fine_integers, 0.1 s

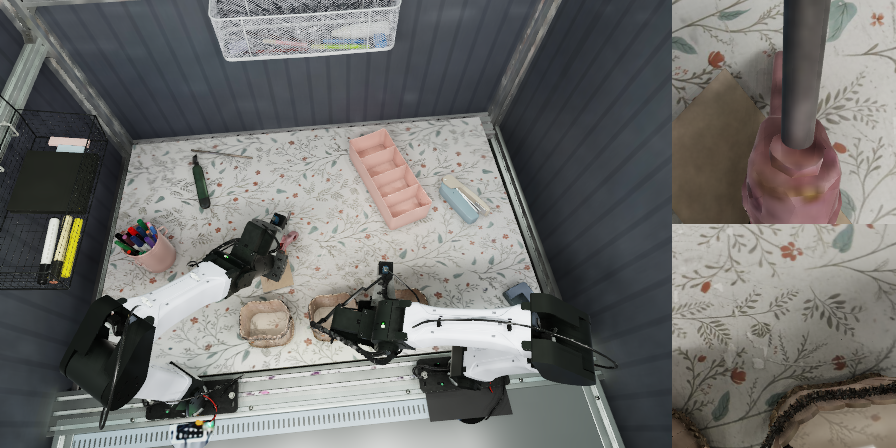R 154 -134 82, 56 -11 -82, -17 -98 2, 7. L 306 104 54, 48 -24 -84, -48 -88 -2, 23. Camera -83 -29 936, 47 -2 -88, -9 -100 -2
15433,-13411,8235,29204,-2441,9223,732,30619,10446,5373,28188,-7283,8277,2279

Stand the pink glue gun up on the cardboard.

15212,-13570,7960,29206,-2438,8957,0,30520,10467,6241,28331,-6941,8312,0
